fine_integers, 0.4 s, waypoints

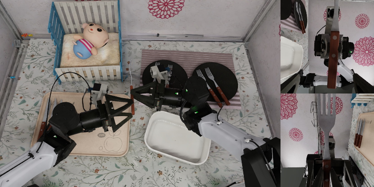R 315 -2 251, 13 99 -1, -1 -1 -100, 13. L 262 18 242, 31 -95 -5, 5 -3 100, 92. Camera 5 0 858, 45 -3 -89, -1 -100 3
31546,-186,25116,-15749,1146,-955,1256,26220,1832,24240,15968,2818,2147,9167

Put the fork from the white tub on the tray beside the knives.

31559,-134,25055,-15756,1156,-926,0,26500,1398,25010,15724,2656,2365,9180
